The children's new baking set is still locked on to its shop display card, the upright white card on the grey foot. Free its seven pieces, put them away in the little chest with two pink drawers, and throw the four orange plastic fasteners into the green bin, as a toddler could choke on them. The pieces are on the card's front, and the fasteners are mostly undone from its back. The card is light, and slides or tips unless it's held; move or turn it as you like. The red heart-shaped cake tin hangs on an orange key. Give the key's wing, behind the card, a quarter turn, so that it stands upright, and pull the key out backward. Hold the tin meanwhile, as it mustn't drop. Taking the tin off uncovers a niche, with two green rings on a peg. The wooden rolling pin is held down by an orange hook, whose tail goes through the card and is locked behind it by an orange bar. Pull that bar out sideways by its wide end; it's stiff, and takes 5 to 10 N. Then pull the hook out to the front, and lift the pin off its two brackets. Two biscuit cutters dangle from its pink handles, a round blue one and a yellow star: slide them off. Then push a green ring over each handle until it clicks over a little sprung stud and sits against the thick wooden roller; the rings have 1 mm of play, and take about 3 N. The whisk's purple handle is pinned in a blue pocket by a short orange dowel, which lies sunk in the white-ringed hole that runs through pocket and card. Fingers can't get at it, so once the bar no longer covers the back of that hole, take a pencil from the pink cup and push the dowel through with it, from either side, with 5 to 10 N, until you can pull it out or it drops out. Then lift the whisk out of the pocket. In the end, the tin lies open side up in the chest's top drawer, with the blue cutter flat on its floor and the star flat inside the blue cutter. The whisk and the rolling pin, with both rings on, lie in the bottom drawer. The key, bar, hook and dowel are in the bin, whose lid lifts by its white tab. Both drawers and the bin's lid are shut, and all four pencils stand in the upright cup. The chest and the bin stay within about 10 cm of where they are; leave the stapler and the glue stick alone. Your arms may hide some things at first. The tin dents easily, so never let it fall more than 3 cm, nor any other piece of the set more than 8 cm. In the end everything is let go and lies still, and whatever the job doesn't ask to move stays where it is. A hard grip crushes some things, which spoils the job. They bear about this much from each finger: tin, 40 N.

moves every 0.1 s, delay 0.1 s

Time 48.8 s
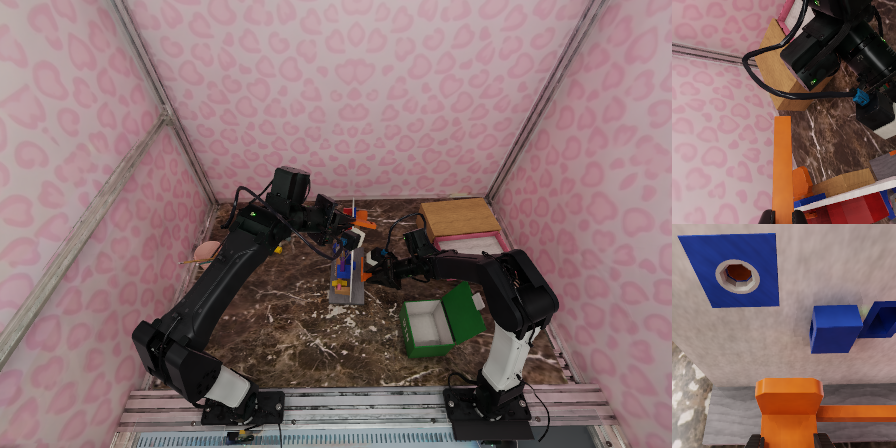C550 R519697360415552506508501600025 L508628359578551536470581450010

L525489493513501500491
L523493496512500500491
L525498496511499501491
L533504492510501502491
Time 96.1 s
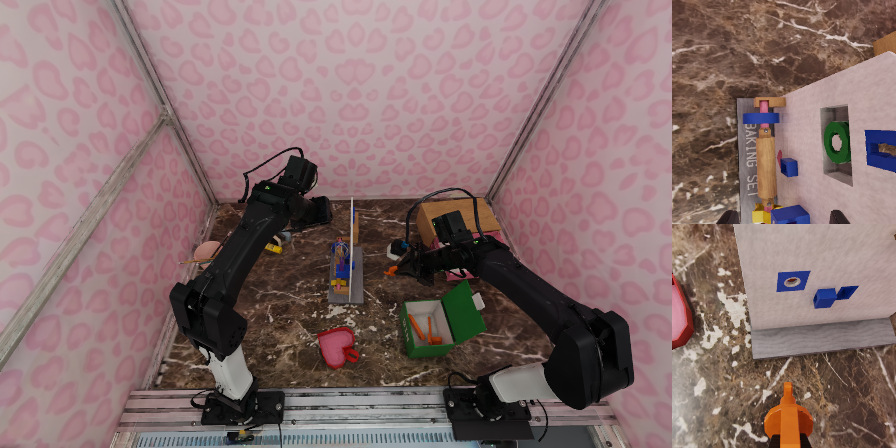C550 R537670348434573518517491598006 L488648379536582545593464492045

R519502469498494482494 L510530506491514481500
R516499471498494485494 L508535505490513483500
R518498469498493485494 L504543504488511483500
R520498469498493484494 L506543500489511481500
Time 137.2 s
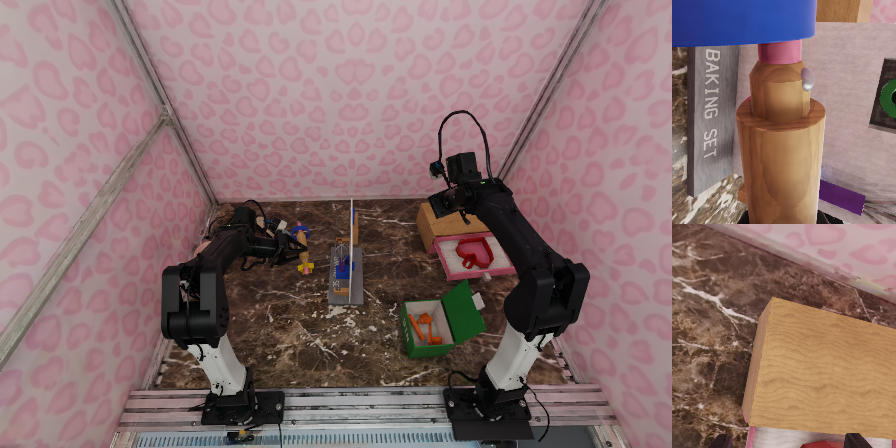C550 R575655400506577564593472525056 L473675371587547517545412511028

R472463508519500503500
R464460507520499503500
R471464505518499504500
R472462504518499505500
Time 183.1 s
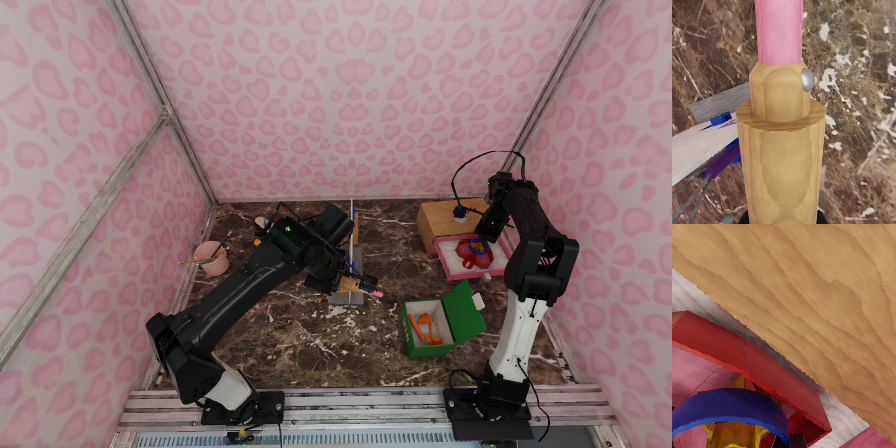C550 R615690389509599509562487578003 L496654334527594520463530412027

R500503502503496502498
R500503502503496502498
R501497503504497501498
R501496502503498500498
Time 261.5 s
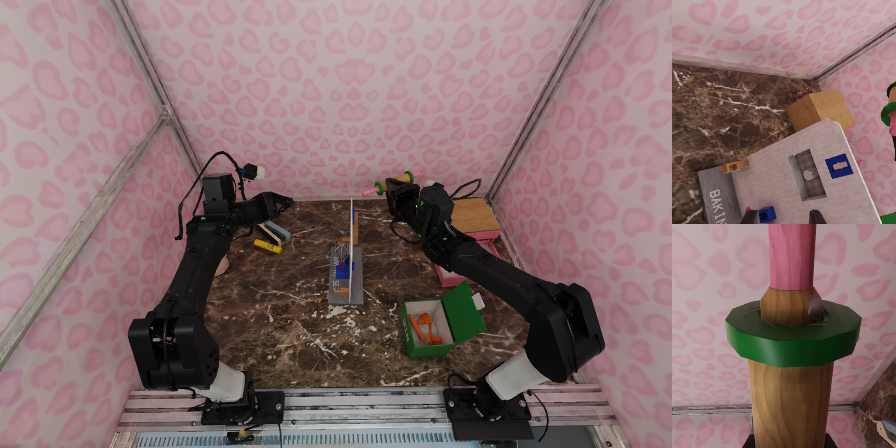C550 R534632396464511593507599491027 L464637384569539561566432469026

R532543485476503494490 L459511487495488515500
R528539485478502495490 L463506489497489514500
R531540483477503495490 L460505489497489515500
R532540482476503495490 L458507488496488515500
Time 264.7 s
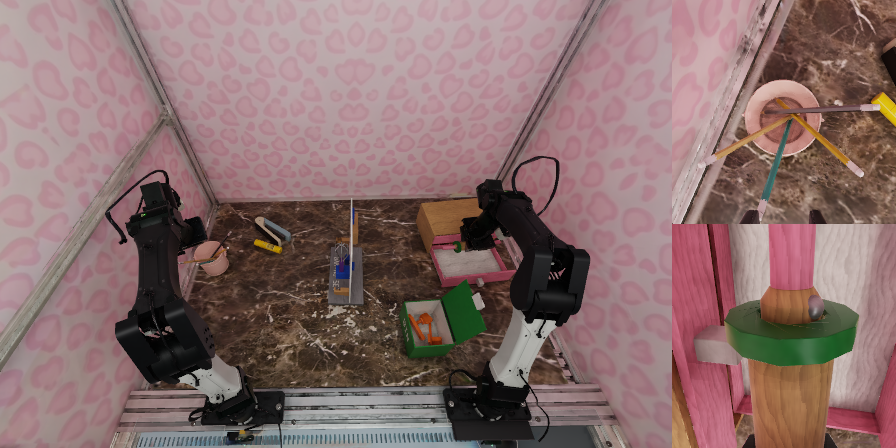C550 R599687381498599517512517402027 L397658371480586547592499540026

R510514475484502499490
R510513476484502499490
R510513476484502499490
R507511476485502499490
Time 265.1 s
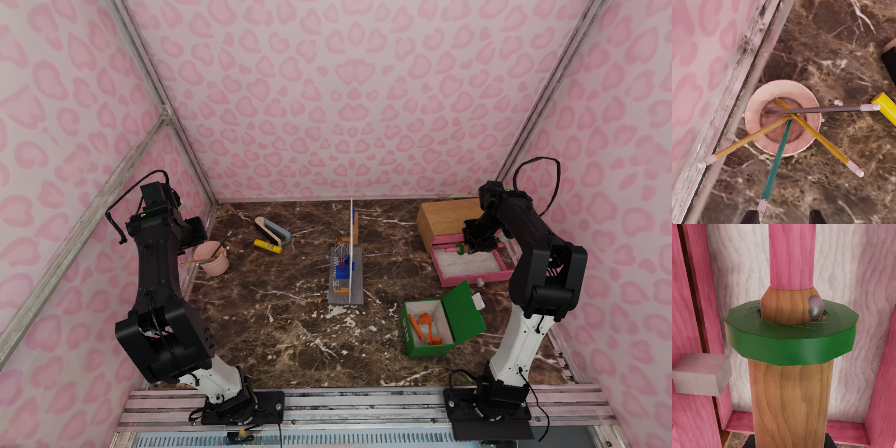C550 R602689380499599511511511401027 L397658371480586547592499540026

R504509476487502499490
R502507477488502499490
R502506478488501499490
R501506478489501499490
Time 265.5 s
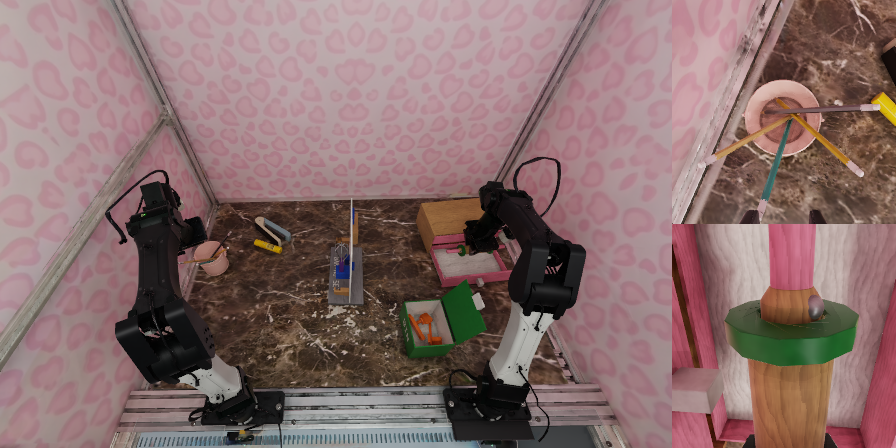C550 R603690380499600509510509401027 L397658371480586547592499540026

R501506478489501499490
R501506480490501500490
R500506483491501500490
R500505487493501500490
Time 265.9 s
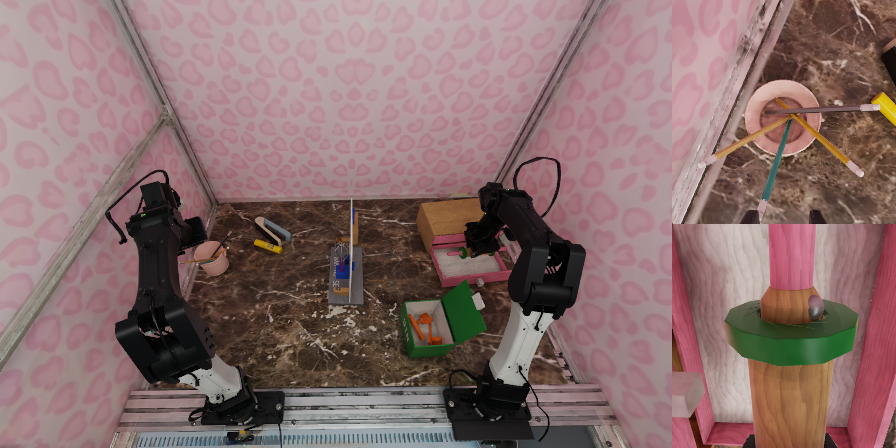C550 R603691377500600504510504401027 L397658371480586547592499540026

R500503492496501500490
R500500496
hold
hold
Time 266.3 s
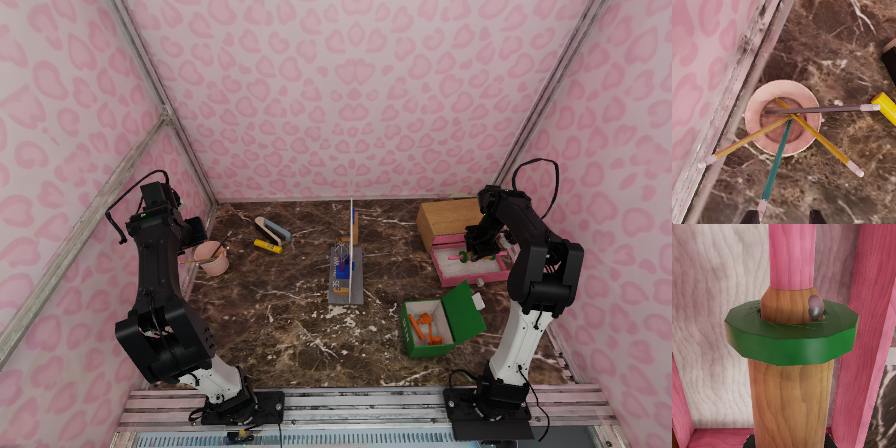C550 R603692374500600499510499401027 L397658371480586547592499540026

hold
hold
R501509498 L502500488507497501500
R501519497 L503500477514495502500
R502528498 L504504471520493501500
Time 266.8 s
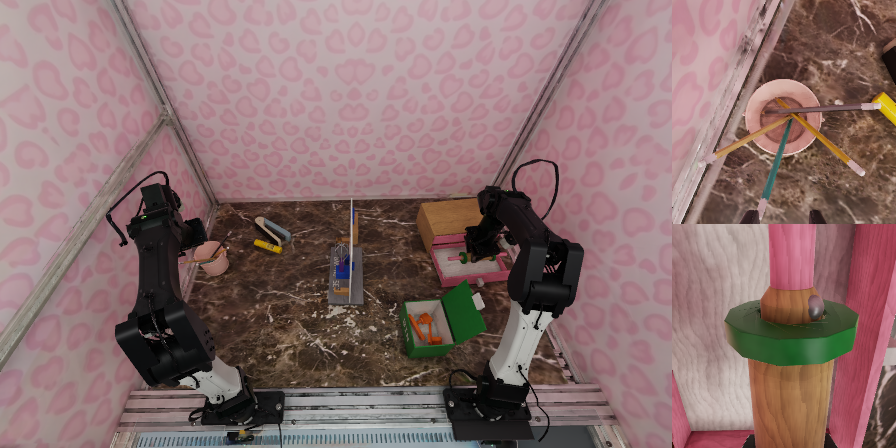C550 R603693373500600497510497400027 L397659368479585548591499541026

R502530504503501500490 L501501478526493500500
R502531509505500500490 L499507490529494498500
R501534511505500500490 L499514496529496497500
R501526511505500500490 L500517502529498497500
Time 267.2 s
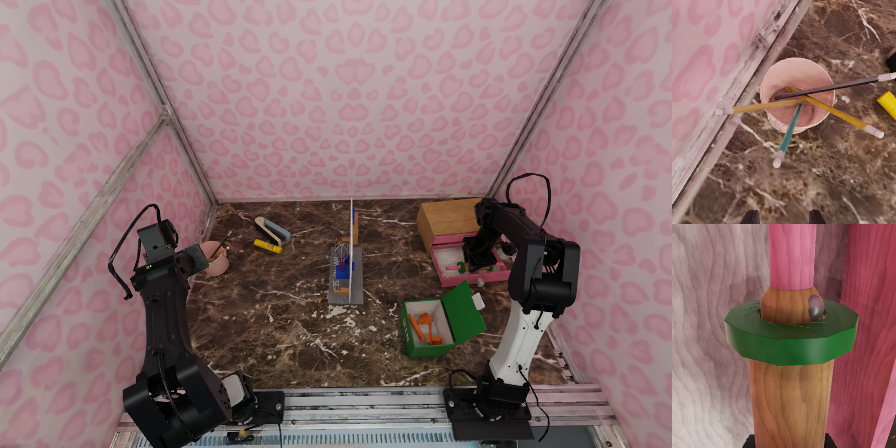C550 R604703371499600495509495400027 L398664355474574562587491548026

R500515511504500500490 L501513506528499498500
R500505511505500500490 L500505510525500499500
R500501509504500500490 L498499515522500501500
R500501507503500500490 L497496517519499502500
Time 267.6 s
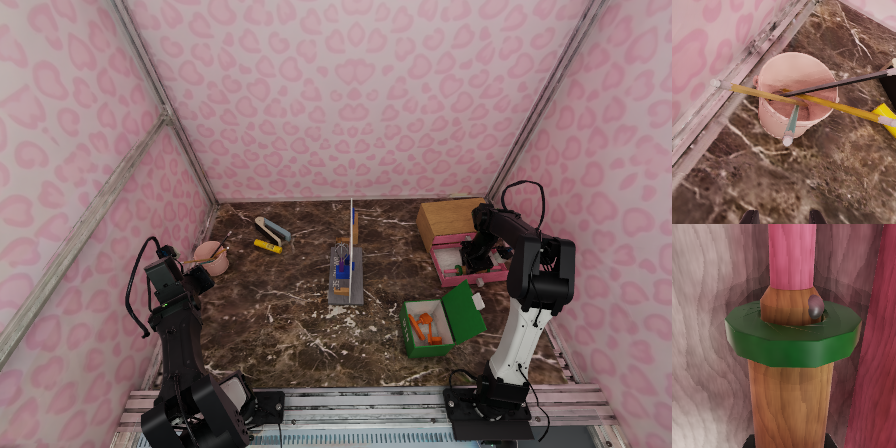C550 R604708372500600497509497400027 L399673352474562574585479548026

R499501505 L497498515515499501500
R499501504 L498499513512499501500
R499501503 L498499512511499501500
L499503510509499500500
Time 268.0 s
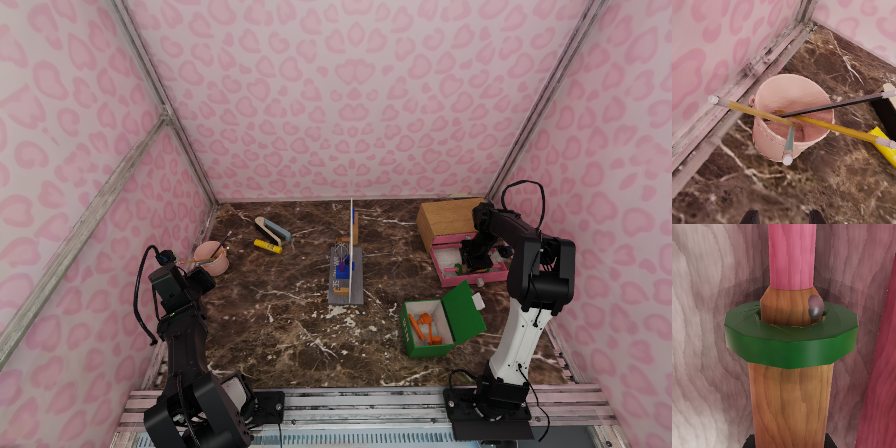C550 R604708373500600499508499400027 L398674355471552580584474548026

L499507509508498500500
L499507508507498500500
L500505508506499500500
L499501507504499500500
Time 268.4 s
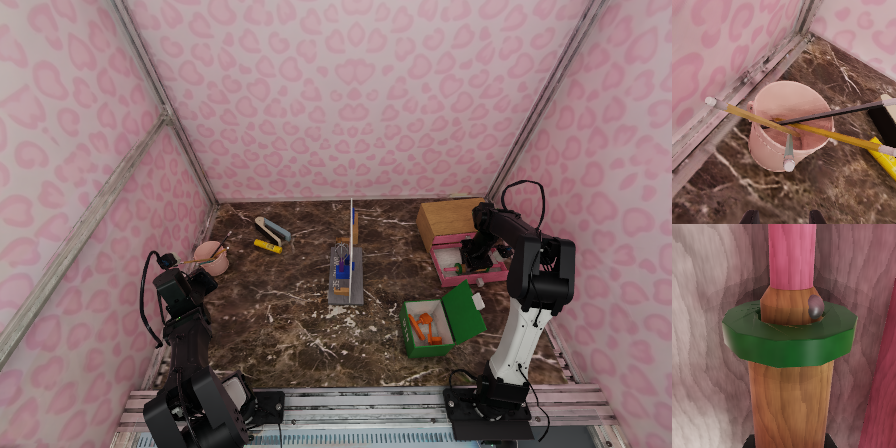C550 R604708373500600499508499400027 L397676356469547583583471547026

L500499506503500500500
L501500504
L501502504
L501502504
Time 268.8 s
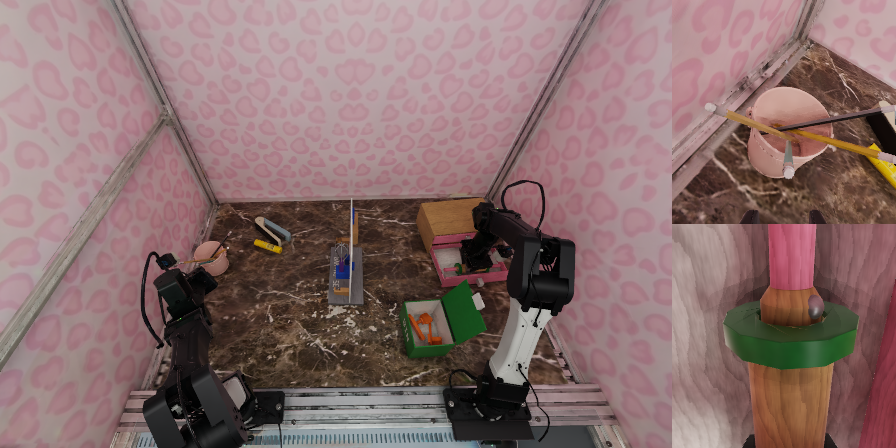C550 R604708373500600499508499400027 L397676357469545584583470547026

L501503503
L501503501
hold
hold
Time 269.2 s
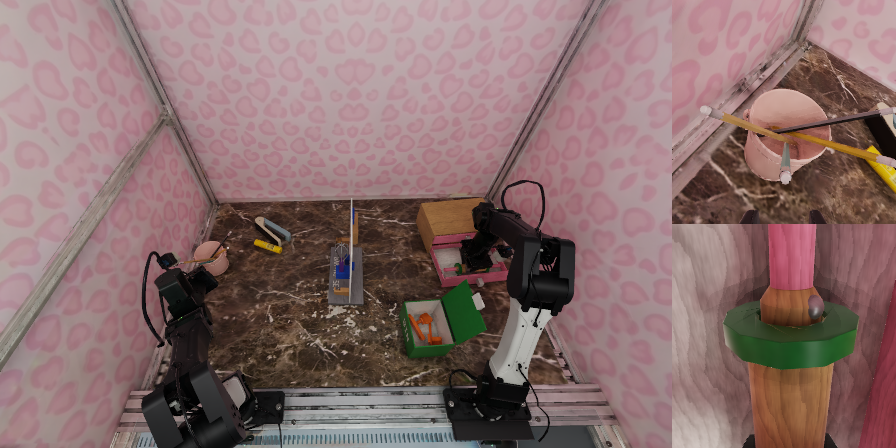C550 R604708373500600499508499400027 L397676357469544584583470547026

hold
hold
R500500499500500500514 L497507512
R500500499500500500510 L493513523
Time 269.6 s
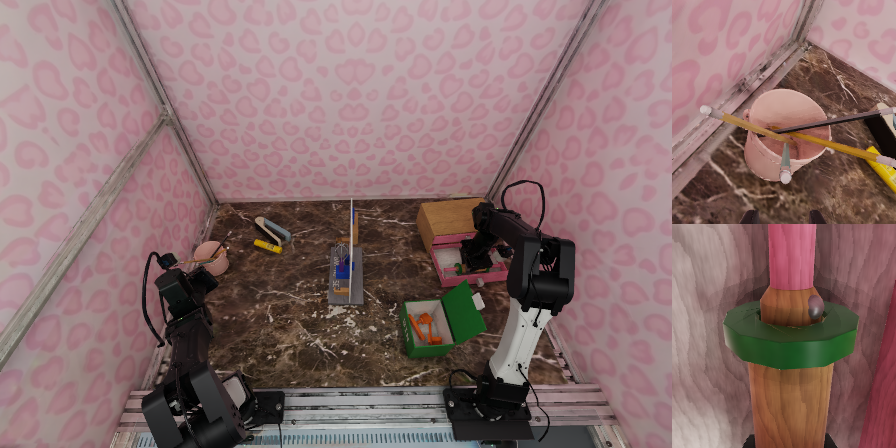C550 R604708373500600499508499400028 L397676358469544584583470547026

R500485499500500500507 L490515528
R500470499 L487503529503499502500
R500455500 L484490530507498504500
R501459501 L486483525508499504500
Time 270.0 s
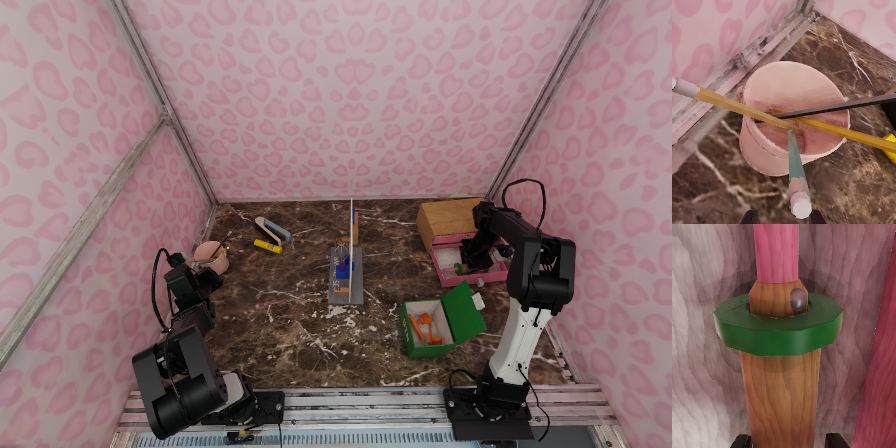C550 R604705373499600498508498400037 L396687364472551581583469547026

R495460498503495500500 L490483516507499504500
R488461494505490501500 L493483509505499503500
R481462496509484501500 L494485507504499503500
R474464499514478502500 L495487506503499502500
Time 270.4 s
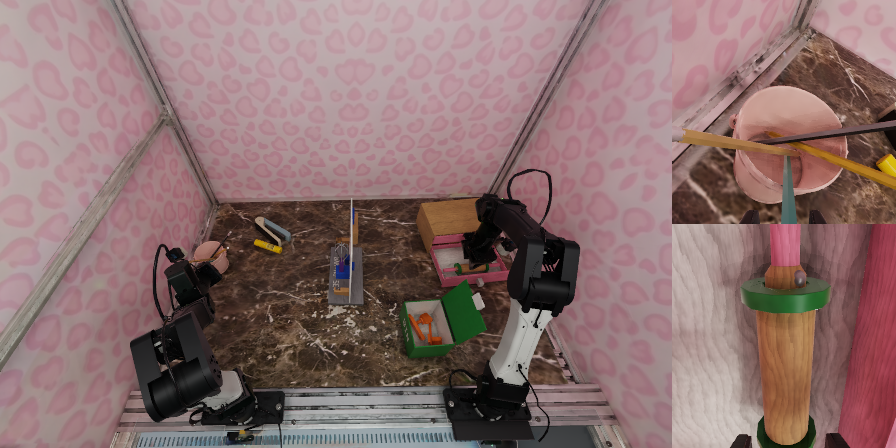C550 R603698373498600498511499401037 L395686367471547583583469547026

R470471499516475502485 L495488506503499502500
R470478501516473503485 L496489505502499502500
R472481505518473503491 L498494502
R472481508519473503500
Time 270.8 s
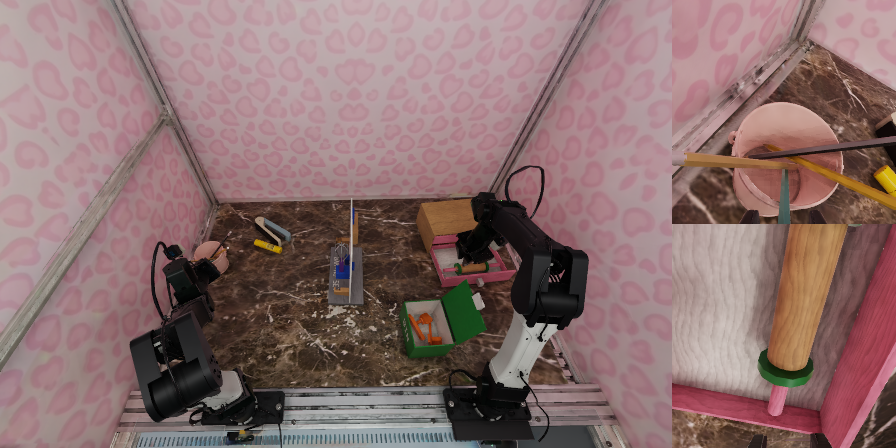C550 R594693371494600507531508405023 L393683369470545584583469546026

R472480508520472503500
R471479510521472503500
R471479510521472503500
R471480510522472503500
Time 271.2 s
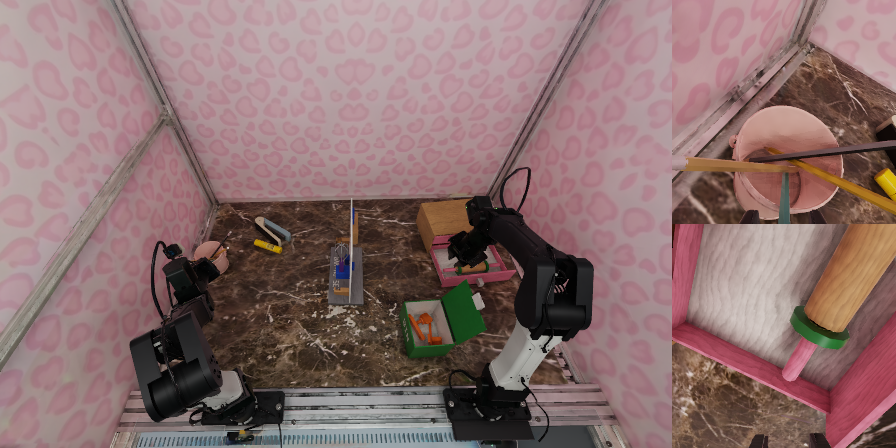C550 R587692370487598516552520417022 L393683369469544584583470547026

R471480510522472503500
R470480510522472503500
R470479511523472503500
R469479510523472504500
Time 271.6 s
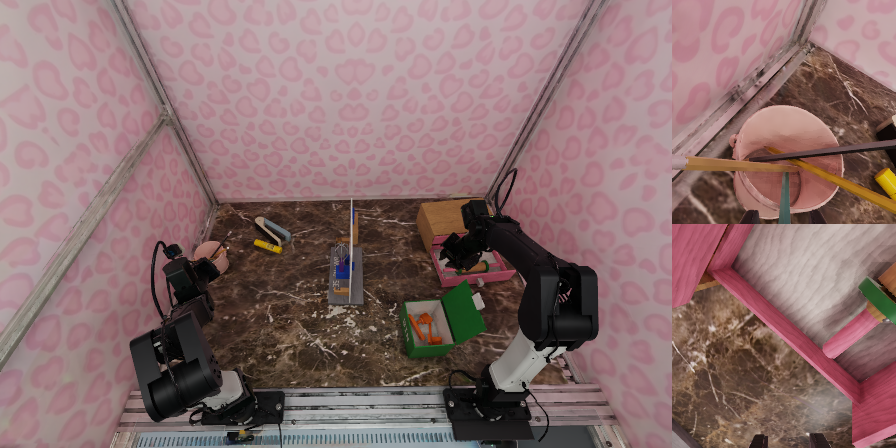C550 R579691370479595524569532435022 L393683369469545584583470547026

R469479510523472504500
R469478510524472504500
R468478510524472504500
R468477509525472504500
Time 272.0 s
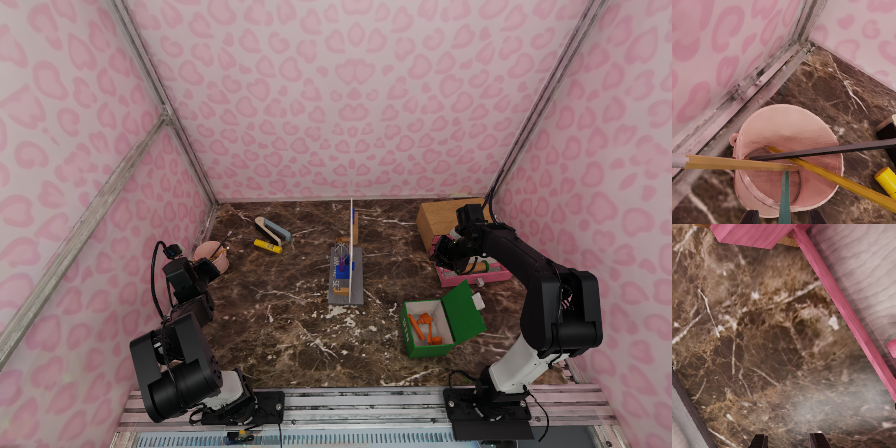C550 R571690370468590530580542457022 L393683369469545584583470547026

R468477509525472505500
R468476508525472505500
R468476507525472505500
R467475506526472505500
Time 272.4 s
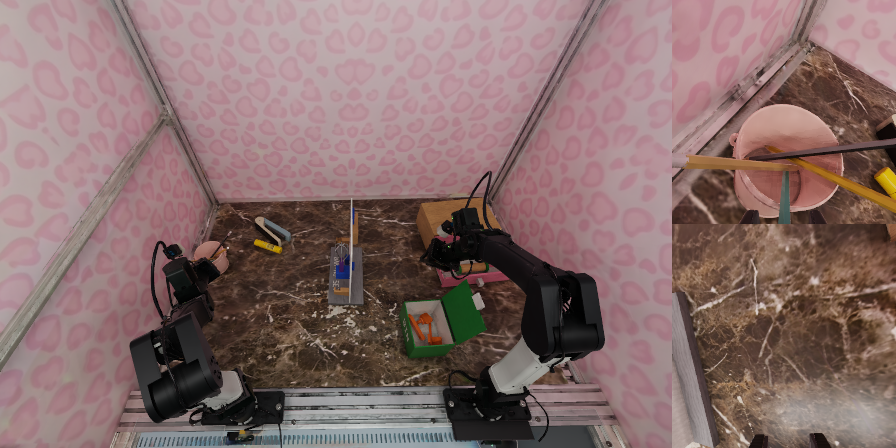C550 R563690371457584533585550483022 L393683369469545584583470547026

R466475505526472505500
R467474505527472505500
R467474504527472505500
R467474502527472506500
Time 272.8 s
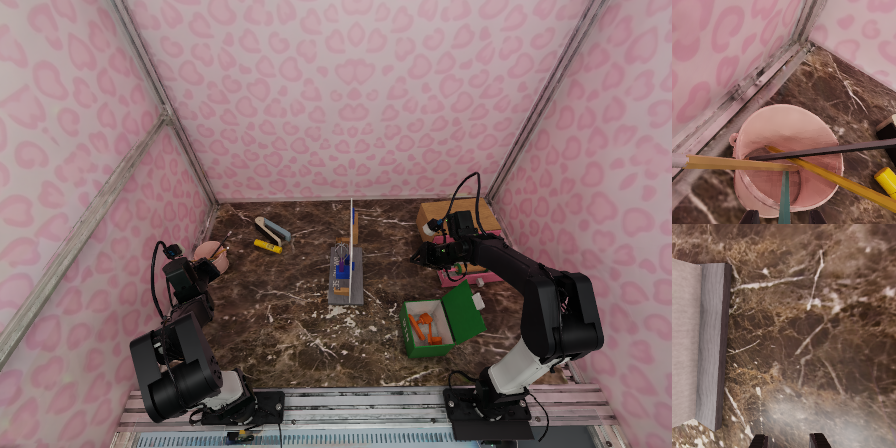C550 R555689370446577533584554511022 L393683369469545584583470547026

R467475501527472506500
R467476499527473506500
R467477498527473506500
R467478497527473506500
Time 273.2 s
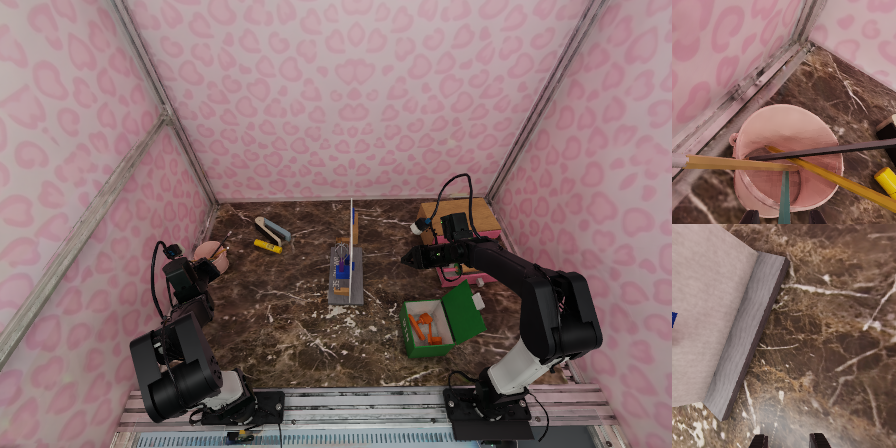C550 R547687369436570531576553538022 L393683369469545584583470547026

R468478496527473507500
R469479495527474507500
R469482492527474507500
R469483491526474507500
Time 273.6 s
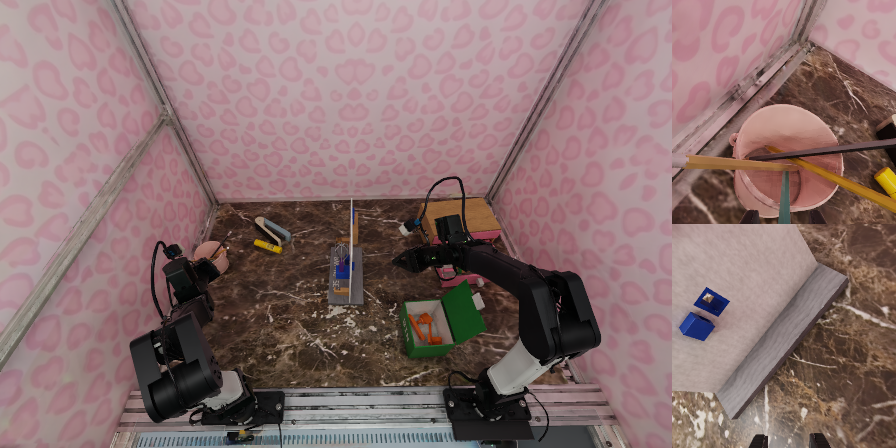C550 R539685367426561528562547563022 L393683369469545584583470547026

R469484490526474508500
R470484490526474508500
R471485488526475509500
R472484486527475509500
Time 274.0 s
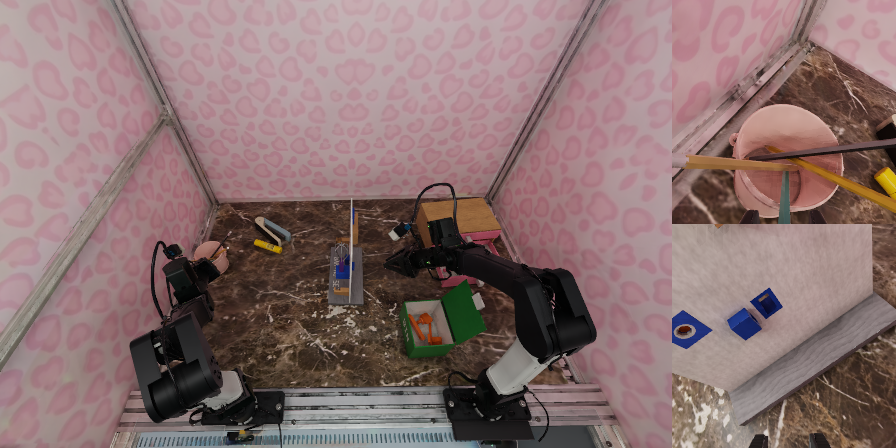C550 R532683364418554521544536582022 L393683369469545584583470547026

R474484486526476509500
R477484487524479509500
R480485488521482508500
R485487491517486507500
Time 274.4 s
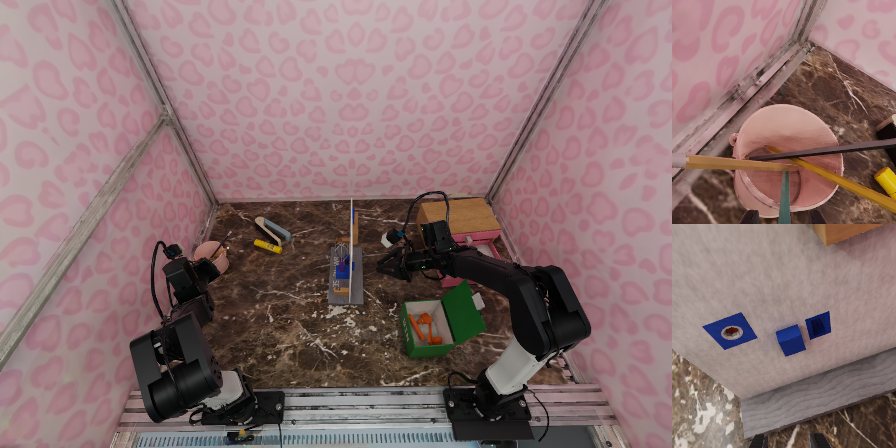C550 R526682361412546513526523594022 L393683369469545584583470547026

R487487492515488507500
R488488492514489506500
R487489491514489506500
R487489490513488506500
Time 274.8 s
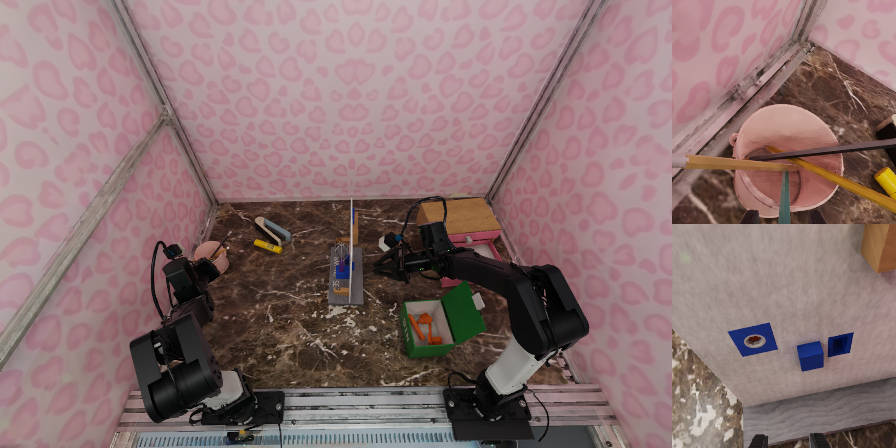C550 R523681359410543510517514597022 L393683369469545584583470547026

R487490490513488507500
R490490492511490506500
R492489494510492506500
R494489495508494505500
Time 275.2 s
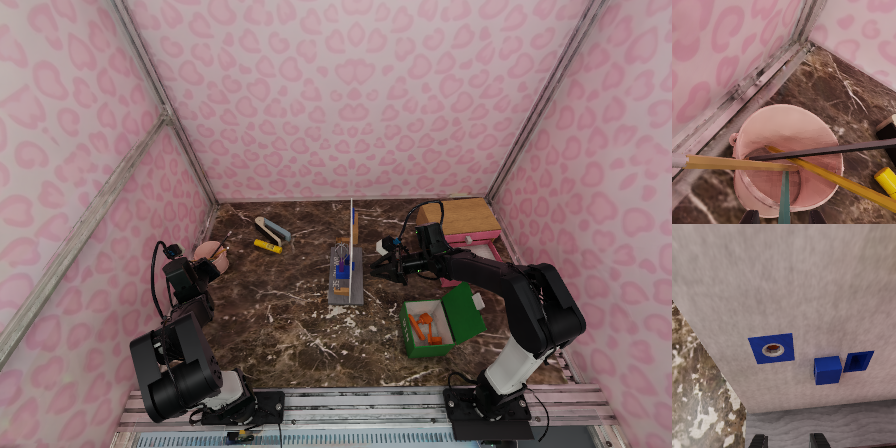C550 R521681357409540506510509599022 L393683369469545584583470547026

R494490495507495504500
R495491495506496504500
R495491495506496504500
R496491497505496503500
